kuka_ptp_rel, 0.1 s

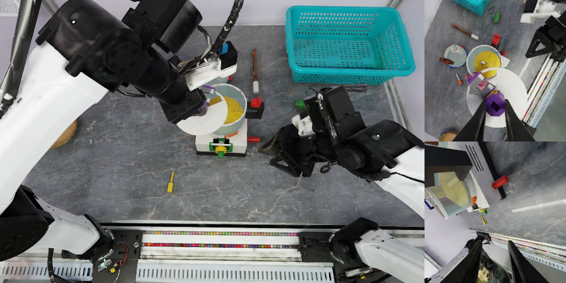R joints 29 64 49 -48 -26 65, 196 -114 144, 15 59 -79, -46 -67 -58, 41. L joints -42 95 110 -81 7 20, 256 45 276, 20 -36 -91, -90 -44 -2, 29. Camera 5 -2 693, 38 3 -92, 1 -100 -3

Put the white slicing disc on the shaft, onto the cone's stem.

R: PTP_REL {A1 0.08, A2 -0.78, A3 -0.76, A4 1.30, A5 0.25, A6 -1.57}
R: GRIP(41.8)
L: PTP_REL {A1 -0.38, A2 1.90, A3 0.26, A4 1.52, A5 -1.19, A6 -2.24}
L: GRIP(17.8)
